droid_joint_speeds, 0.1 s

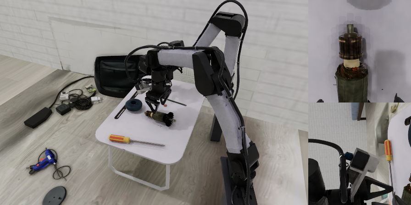R joints -20 93 29 44 -73 73, 345 -182 150, 57 81 -9, -7 -6 -100, 67. L joints -43 129 112 -75 1 -18, 316 -60 71, -2 1 -100, -41 -91 0, 69. Camera 235 687 679, 11 -78 -61, -99 -14 0

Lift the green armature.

[0.00, 0.00, 0.00, 0.00, 0.00, 0.00, 0.27, 0.05, 0.03, -0.20, 0.21, -0.02, 0.05, 0.24]
